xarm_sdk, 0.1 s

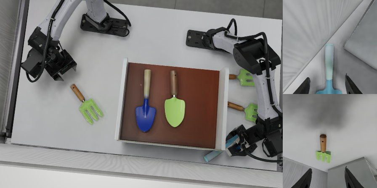R 256 -315 130, 20 23 -95, -76 66 0, 55. L 438 346 82, 48 -54 -69, -75 -66 -1, 56. Camera 484 9 1367, -15 -2 -99, -16 99 0
right.set_servo_cartesian([256.3, -315.2, 130.4, 179.9, 17.9, -131.0])
right.set_gripper_position(508)
left.set_servo_cartesian([438.1, 345.8, 82.2, -179.3, -46.2, -49.0])
left.set_gripper_position(515)

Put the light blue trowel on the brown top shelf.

right.set_servo_cartesian([256.3, -315.2, 130.4, 179.8, 17.9, -131.0])
right.set_gripper_position(519)
left.set_servo_cartesian([439.8, 330.5, 31.5, -184.4, -44.9, -45.7])
left.set_gripper_position(518)
